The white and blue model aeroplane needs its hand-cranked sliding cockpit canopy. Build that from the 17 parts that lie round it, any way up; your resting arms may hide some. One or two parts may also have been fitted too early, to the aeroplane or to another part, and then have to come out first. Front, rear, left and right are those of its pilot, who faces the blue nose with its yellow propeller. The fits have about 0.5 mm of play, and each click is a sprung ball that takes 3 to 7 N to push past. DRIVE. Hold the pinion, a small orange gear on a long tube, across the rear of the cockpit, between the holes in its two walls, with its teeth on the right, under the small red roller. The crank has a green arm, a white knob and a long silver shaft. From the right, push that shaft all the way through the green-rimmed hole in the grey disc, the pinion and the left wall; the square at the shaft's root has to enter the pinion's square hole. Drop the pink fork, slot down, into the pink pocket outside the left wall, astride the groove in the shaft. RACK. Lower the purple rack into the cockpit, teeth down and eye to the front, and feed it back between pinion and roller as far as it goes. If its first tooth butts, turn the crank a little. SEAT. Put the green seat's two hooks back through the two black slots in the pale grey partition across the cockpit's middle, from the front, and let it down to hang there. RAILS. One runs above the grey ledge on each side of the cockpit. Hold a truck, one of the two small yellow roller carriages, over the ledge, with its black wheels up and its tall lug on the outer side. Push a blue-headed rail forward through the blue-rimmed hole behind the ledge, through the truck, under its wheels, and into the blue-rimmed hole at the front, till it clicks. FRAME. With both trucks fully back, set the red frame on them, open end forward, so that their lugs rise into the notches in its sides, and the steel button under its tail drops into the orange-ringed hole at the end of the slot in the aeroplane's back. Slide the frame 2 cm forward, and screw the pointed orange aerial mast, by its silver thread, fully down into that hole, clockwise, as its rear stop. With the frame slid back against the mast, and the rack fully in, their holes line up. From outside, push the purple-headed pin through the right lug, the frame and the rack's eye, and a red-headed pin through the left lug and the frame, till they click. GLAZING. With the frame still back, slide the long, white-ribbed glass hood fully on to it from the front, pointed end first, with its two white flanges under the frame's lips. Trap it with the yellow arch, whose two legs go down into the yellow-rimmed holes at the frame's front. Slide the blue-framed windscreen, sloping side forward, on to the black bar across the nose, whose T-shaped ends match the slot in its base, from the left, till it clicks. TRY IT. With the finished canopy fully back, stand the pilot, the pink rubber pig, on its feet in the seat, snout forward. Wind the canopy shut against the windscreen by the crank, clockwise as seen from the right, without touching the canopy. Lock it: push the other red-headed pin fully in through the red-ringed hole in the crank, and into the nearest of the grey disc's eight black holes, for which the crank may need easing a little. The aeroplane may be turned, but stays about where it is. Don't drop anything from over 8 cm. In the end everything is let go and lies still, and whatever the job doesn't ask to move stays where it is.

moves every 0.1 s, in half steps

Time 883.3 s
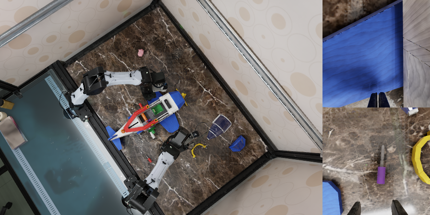C581 R538821255536591519543502410036 L489829312504592462532463413003

R507524493496508499500 L499508504509502501500
R509524494496506499500 L499506504509502501500
R507524493496506499500 L500506503509502501500
R507524493496506499500 L499506504509502501500
R507524493496506499500 L499504504509502501500
R507524493496506499500 L499506504509502501500
R507524493496506499500 L498506503509502501500
R506522495497506500500 L498506503509502501500
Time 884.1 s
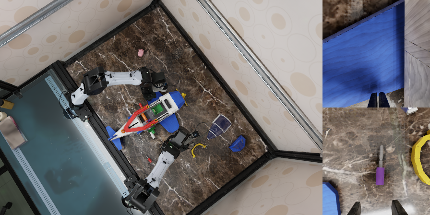C581 R538823255537591517542501409036 L489830312504592462532463413003

R505516496 L498504503509502501500
R506506499 L499504504509502501500
R504502501 L500502503509502501500
R504502501 L500502503509502501500
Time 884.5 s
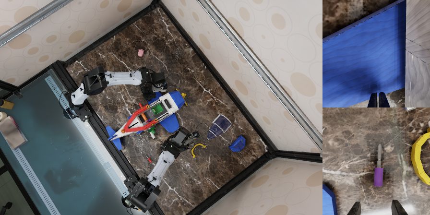C581 R538824255537592517541501409036 L489830312504592462532463413003

R503502500 L500502503509502501500
R504502498 L500502503509502501500
R504502498 L499502504509502501500
L500502503509502501500
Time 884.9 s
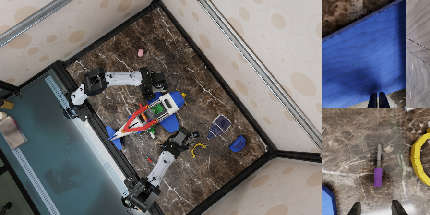C581 R538824255537591517540501409036 L489830312503593464532465412003

L502500504
L501500506
L501500506
L502498504
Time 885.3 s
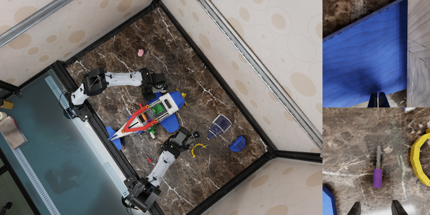C581 R539824255537591517540501408036 L489830312502594465532466411003

R506510502 L502498504
R512518504498504499500 L502498504
R518528506 L502498504
R520528507500504497500 L502498504
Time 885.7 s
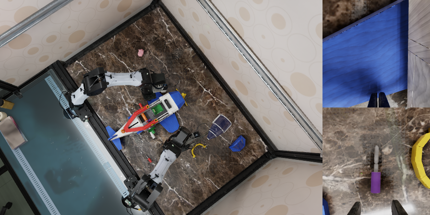C581 R540828254537592514539499408036 L489830313502594465532466411003

R523522509502504497500
R519512511
R515510510
R512508511
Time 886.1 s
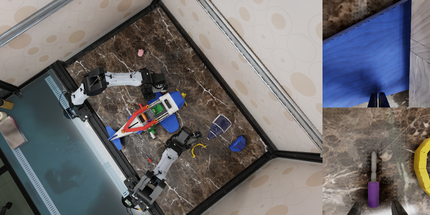C581 R542831255537592514537499407036 L489830313502594466532467411003

R513510509
R511510508
R510508507
R509508509
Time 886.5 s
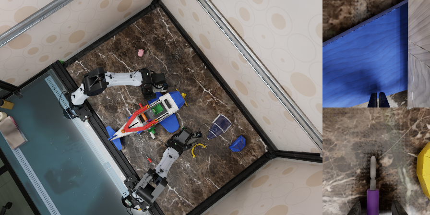C581 R544834255538591514536499407036 L489830313503594466531467411003

R507504507
R505502506
R503498507
R501496506
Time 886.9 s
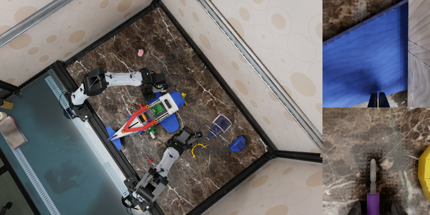C581 R544834256538591514536500407036 L489830313502594466531467411003

R501498506
R501498506
R501498506
R501498506
R501496506
R501496506
R501496506
R501496506
R501496506
R501496506
R501496506
R501496506
R499496504
hold
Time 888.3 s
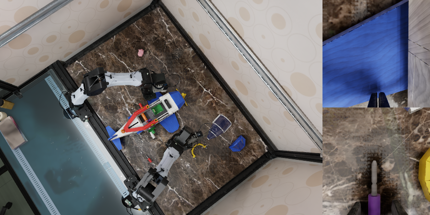C581 R545834256538591515537500407036 L489830313502594466531467411003

hold
hold
R497500500499500502464
R499500502500500500464
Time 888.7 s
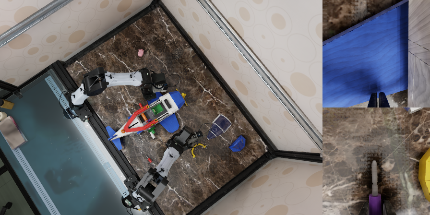C581 R545834256538591515537500407015 L489830313502594466531467411003

R500500500500500500484
R498502499499500502488
R498502499499500502488
R498500499500500500488
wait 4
R498490499
R498480499
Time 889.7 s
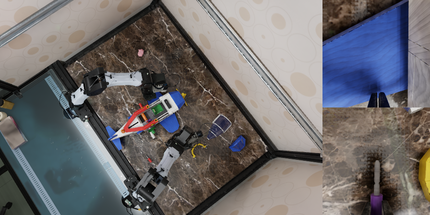C581 R545834256538591515537499407012 L489830313502594466531467411003

R500454497
R501428498
R489398502499484502490
R477382505498466503490
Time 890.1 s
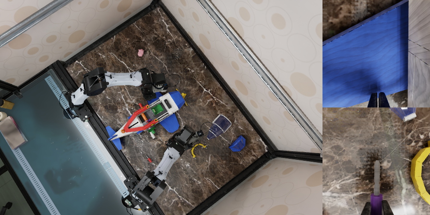C581 R544826256537592515540499408012 L489830313502594466531467411003

R453408503493440510490
R435444498487422515490
R420474495484408518490
R415480495487400518490
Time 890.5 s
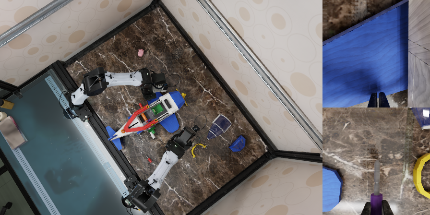C581 R537818257525594521569497427012 L489830313502594466531467411003

R414470503497396515490
R413460504503394512490
R413456504510394510490
R410456502513392509490
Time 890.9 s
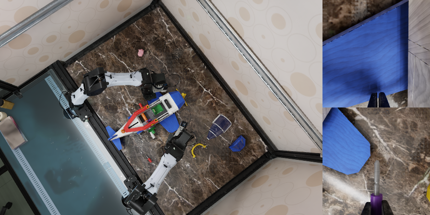C581 R527814257508596528595501468012 L489830313502594466531467411003

R407454500519392508490
R405452498524392507490
R402450496530394507490
R401448493533394506490
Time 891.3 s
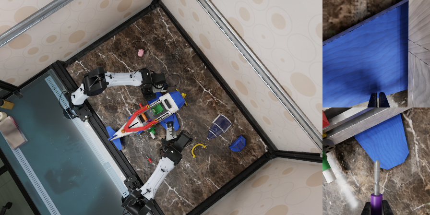C581 R517808258490593537598503518012 L489830313502594466531467411003

R408466498530410507490
R416486501527426507490
R431504507519450508490
R443514508513470507490
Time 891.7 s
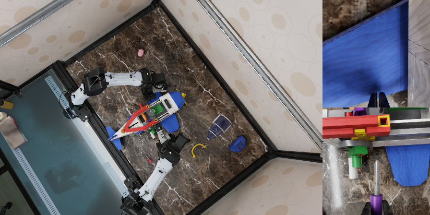C581 R508807258477589540587501549012 L489830313502594466531467411003

R459512512510484507490
R468512514508490506490
R475508511505494506490
R476508510504496508490
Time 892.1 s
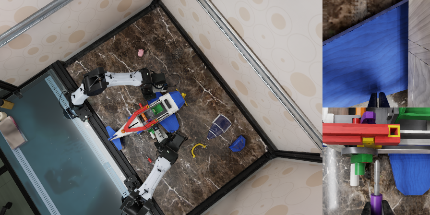C581 R506808260476588542585498553012 L489830313502594466531467411003

R478508504501496508490
R478508499500498510490
R478508496500498510490
R478508496499498512490
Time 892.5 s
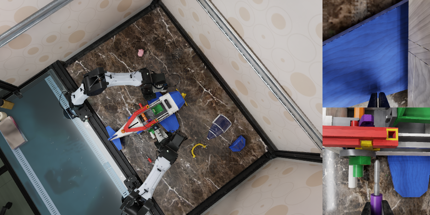C581 R506808261477588542585497553012 L489830313502594466531467411003

R476508495499498512490
R476506495499498512490
R476506495499498512490
R476506495499498512490
R476506495499498512490
R476506495499498512490
R481506496499498509490
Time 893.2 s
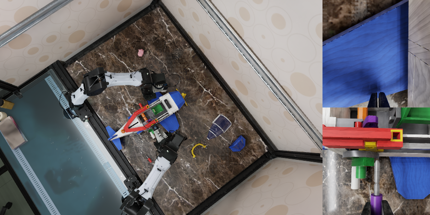C581 R505809261474587542584499554012 L489830313502594466531467411003

R485504497498498506490
R492502497
R495502497
R495502497
R495502497
R495502497
R495502497
R495502497
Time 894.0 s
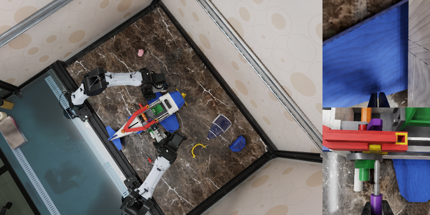C581 R504809261473587542584500554012 L489830313502594466531467411003

R497502498
R497502498
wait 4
L500506497
L500506497
L500506497
L500506497
L501528491
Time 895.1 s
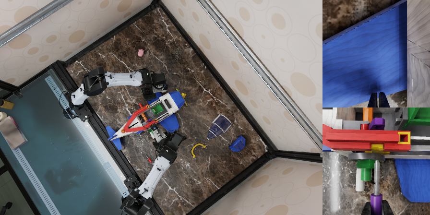C581 R503809260472587541584501554012 L489830313503594466531467411003

L500534490
L498538489
L497534490
L493536490
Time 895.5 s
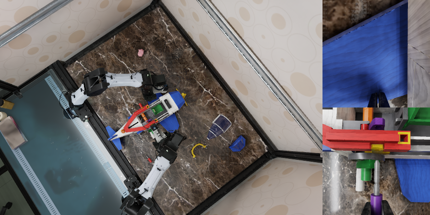C581 R503809260472587541584501554012 L490832312503594466532467411003

L494540488
L494542488
L494546488
L492546487
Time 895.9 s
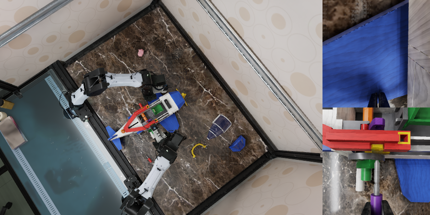C581 R503809260472587541584501554012 L490832312503594466532467411003

L493548485
L493550485
L493552485
L494554484
L494556484
L493556483
L493558483
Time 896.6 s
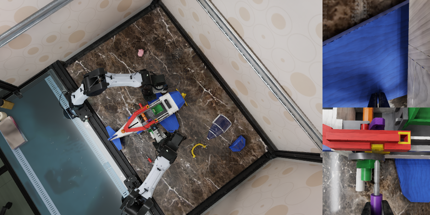C581 R503809260472587541584501554012 L490832312504594466533467411003

L493560483
L494560481
L494562481499504504500
L494564481498504506500
R499500504 L494564481499504504500
R497502508502502501490 L494566481499504504500
R493502513504502501490 L495568479499504504500
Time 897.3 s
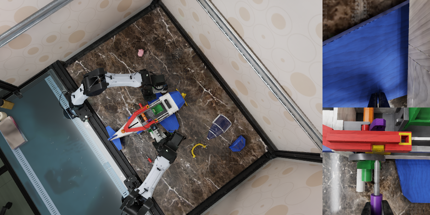C581 R503810261472587541584501554012 L490832312504594466533467412003

R494504515 L495568479499504504500
R497500515 L494568478499504504500
R502496514 L494568478499504504500
R505496511 L494570478499504504500
